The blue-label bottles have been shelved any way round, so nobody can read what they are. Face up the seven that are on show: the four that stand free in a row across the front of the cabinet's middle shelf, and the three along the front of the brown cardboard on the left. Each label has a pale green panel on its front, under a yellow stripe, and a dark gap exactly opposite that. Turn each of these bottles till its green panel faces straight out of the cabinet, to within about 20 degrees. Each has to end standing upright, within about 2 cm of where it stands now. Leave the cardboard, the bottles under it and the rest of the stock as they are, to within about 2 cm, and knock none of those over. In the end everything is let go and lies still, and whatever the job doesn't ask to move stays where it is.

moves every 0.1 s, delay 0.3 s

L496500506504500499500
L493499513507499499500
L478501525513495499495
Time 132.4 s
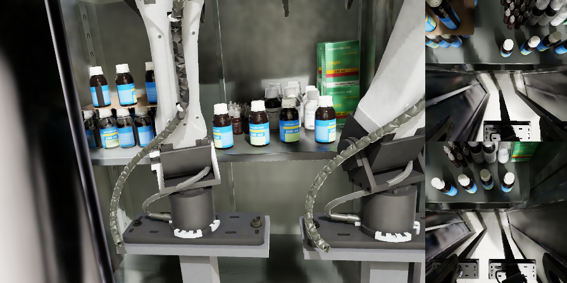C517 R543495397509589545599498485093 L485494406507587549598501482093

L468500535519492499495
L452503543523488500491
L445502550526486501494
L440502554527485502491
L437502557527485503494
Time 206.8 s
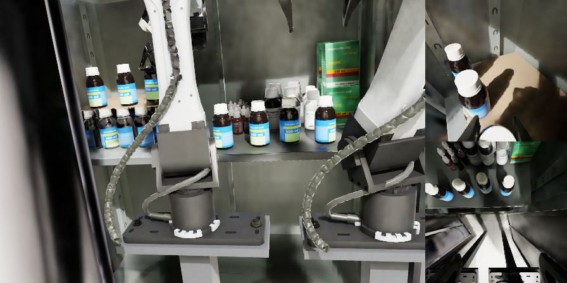C517 R545503403510588546598499482084 L455516469425534557561503579040

R519544557509497500489 L518491480498501500500
R523542553509497500493 L529485474499503500500
R520534543508498500495 L532486472499510500500
R515526536507498500500 L529493473498516501500
R507513526506497499500 L512500466496522502500
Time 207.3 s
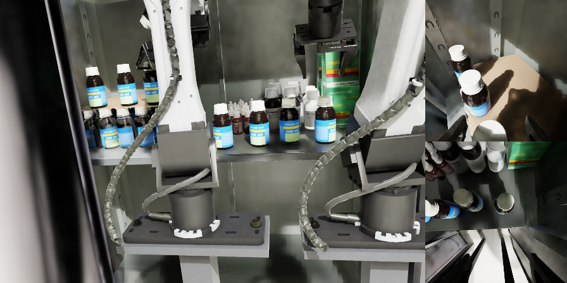C517 R553526420511588546598498480064 L458512467425532557561501579064

R503506518504498499500 L501502463495528502500
R501503510503498500500 L489497457496531501500
R501502506 L481491456496533501500
R500502504 L481484460497532501500
R500503502 L485484465496531501500
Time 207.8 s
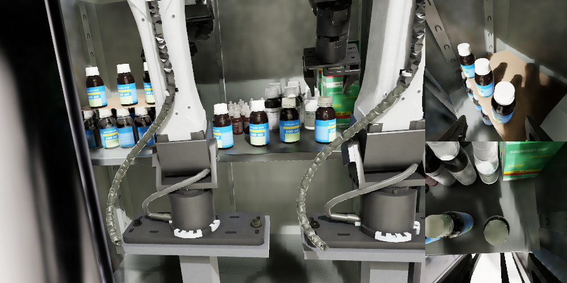C517 R558535430512586549598498480061 L463508452436532570574500567064

R500503502 L491494476493526500500
R500503502 L495501483492522499500
R500504501 L500503492493517498500
R499503500 L501502496495512499500
R499502500 L505501500497510499500
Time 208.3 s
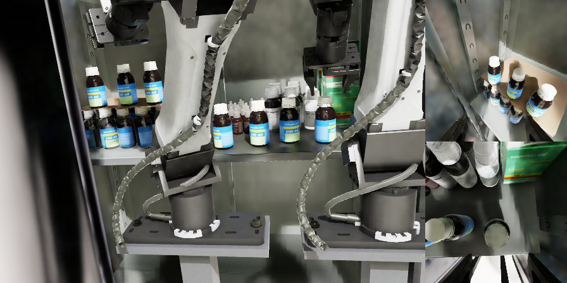C517 R558535431512585551598498480061 L445498432449530581584499553064

L508501503498508500500
L508501504499507500500
L507500504499506500500
L507500504499506500500
L507500503499506500500
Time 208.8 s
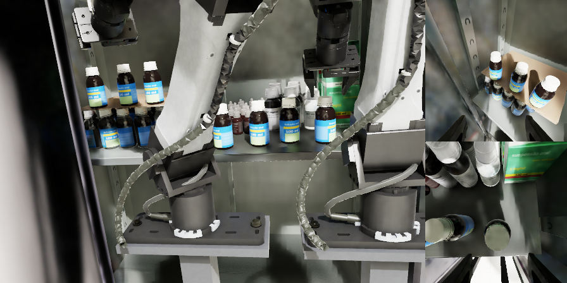C517 R558536431511585551598499481061 L442499430455534583588500548064

L506499503499505500500
L503499502500503500500
L501499501
hold
hold
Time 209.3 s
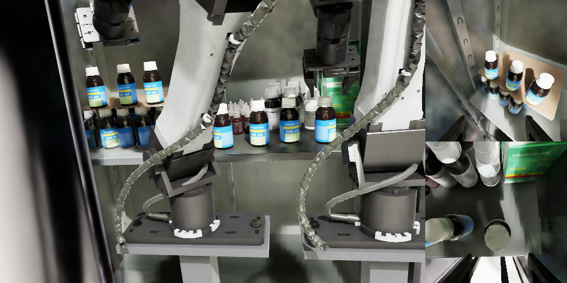C517 R558536431511586551598499481061 L444499430459534584590501543064

hold
R500501504
R500502509501500500500
R501508516
R501510522503500499500
R502510523503500499500
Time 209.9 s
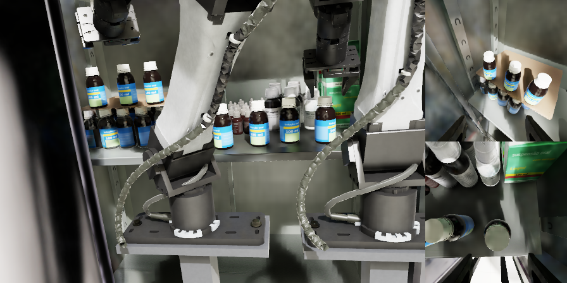C517 R558537431511586550598499481061 L444499431460534585591500542064

R502508521503500500500
R502505516
R501501512
R501497509503500500460
R501496506502500499460
